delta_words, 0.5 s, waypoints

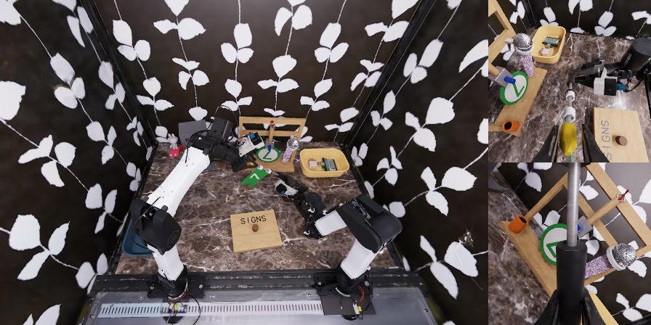R 197 723 516, -35 1 94, 61 -76 24, 22. L 44 574 485, 77 61 20, 24 2 -97, 24. Camera 873, 1 77 64, 100 -1 0

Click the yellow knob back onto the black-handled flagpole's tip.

R right 0 tipaway 0 close 13 L right 2 down 19 away 4 tipnear 3 cw 1 tipleft 2 close 1
